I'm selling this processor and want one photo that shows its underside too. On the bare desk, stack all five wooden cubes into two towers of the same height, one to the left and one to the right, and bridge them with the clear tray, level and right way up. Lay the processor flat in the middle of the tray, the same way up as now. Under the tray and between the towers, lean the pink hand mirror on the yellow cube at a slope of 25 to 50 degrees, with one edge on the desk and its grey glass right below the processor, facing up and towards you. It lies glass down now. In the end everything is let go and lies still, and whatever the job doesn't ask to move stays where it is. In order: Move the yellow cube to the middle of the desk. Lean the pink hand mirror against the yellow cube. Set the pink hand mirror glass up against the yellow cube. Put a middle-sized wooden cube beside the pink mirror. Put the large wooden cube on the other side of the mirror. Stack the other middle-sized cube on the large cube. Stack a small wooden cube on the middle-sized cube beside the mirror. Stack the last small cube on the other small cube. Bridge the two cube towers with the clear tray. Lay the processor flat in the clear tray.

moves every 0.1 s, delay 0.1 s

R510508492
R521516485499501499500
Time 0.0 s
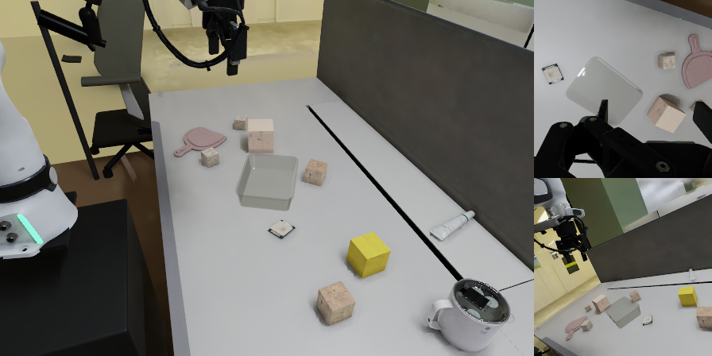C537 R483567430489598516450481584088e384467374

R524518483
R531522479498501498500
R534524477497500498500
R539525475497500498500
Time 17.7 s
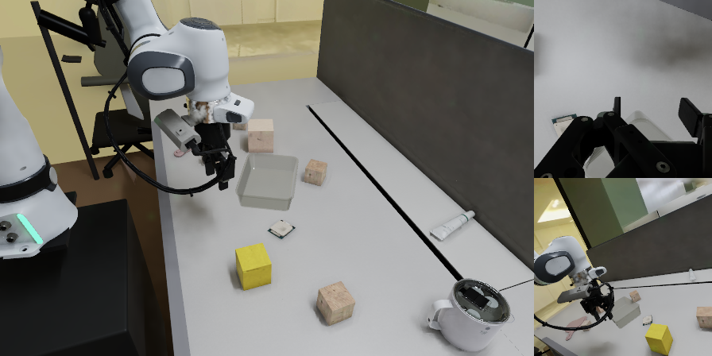C537 R477628413499600500443499582064e415471391

R477498528500496499500
R477498530500496499500
R476499531500496499500
R474501536500496499500
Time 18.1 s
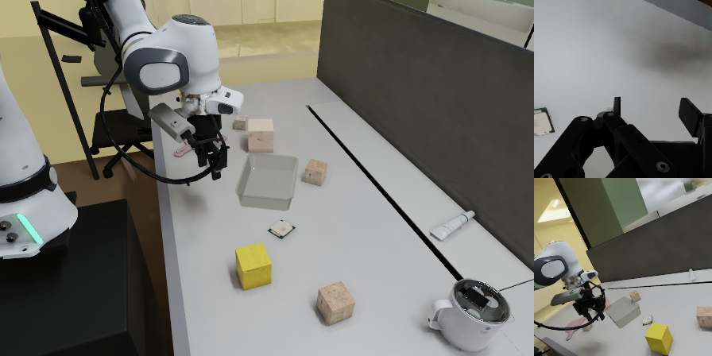C537 R471629423499600501438499578064e414471393

R478501528499497499500
R478503528499496499500
R478505530499496499500
R476507535499495499500
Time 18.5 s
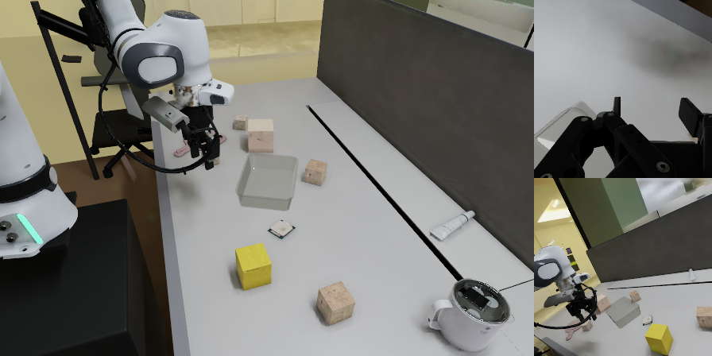C537 R465629433499600501434499575064e412471396

R481506528499497499500
R481508530499496499500
R482509533499496499500
R480510538500495499500
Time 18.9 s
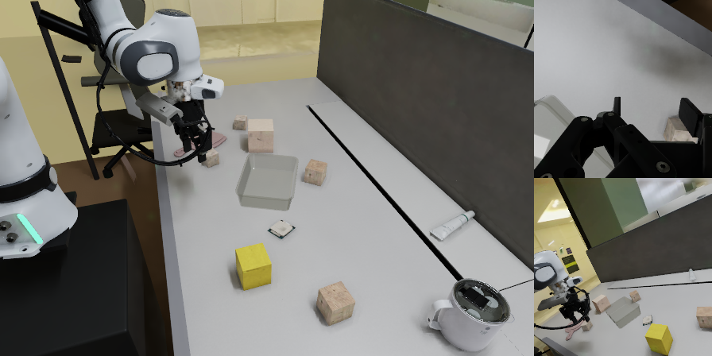C537 R459630443499600500430499571064e412472399

R484509530500497499500
R483510531499497500500
R483511533499496500500
R480513539499495499500
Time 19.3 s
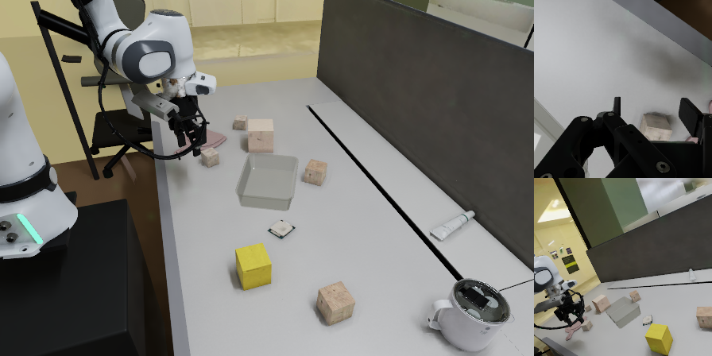C537 R453632452499600501426499567064e412473404

R484511530499496499500
R483513531499496499500
R483514533499496500500
R481516538499496499500
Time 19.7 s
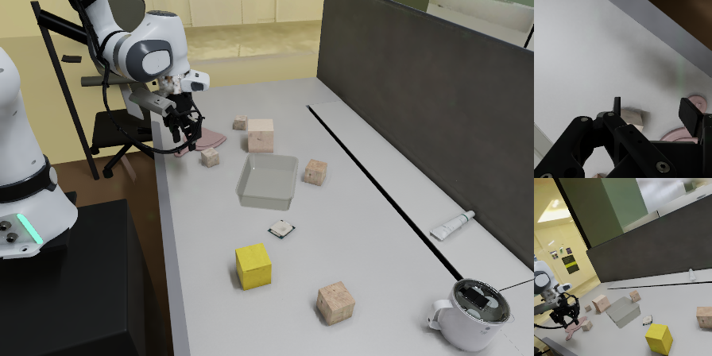C537 R447635462499600501422499563064e413476410

R485514530499497499500
R485517530499497499500
R487519528499497499500
R488519528499497499500
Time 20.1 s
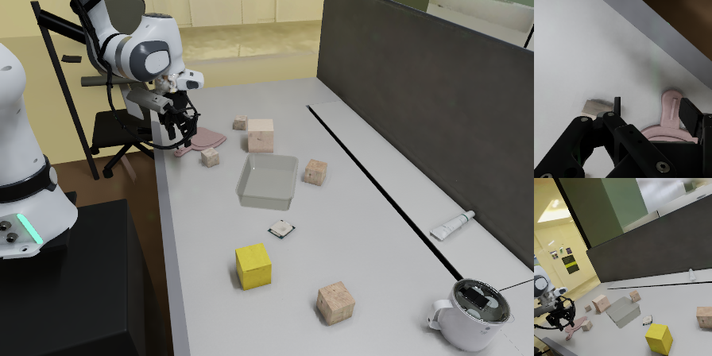C537 R441638472499600500419499559064e413479416

R489518526499497499500
R493515519
R496515512
R499515508500500499500
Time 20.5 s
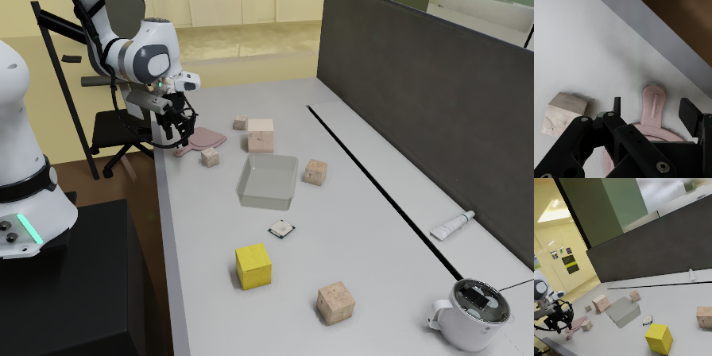C537 R437642479499600500417499556064e413483423

R500515505
R500514504
R499513504499500498500
R498512504
